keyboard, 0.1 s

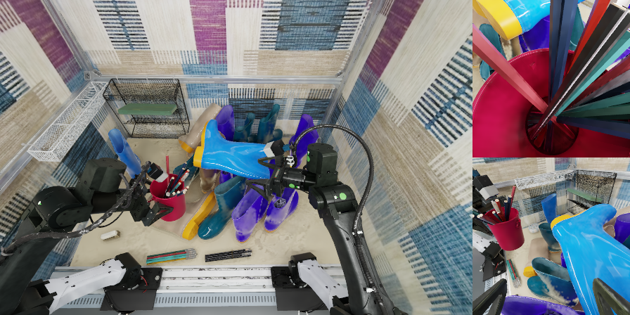R 62 481 346, -88 27 39, 43 11 89, 93. L -219 537 288, 56 71 42, 62 -3 -78, 90. Camera 868, 0 77 64, 100 -1 0

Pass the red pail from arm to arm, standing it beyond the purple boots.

R> a6 f1 s7 i1 q3 l1 L> d7 f1 s1 e2 j1 x10
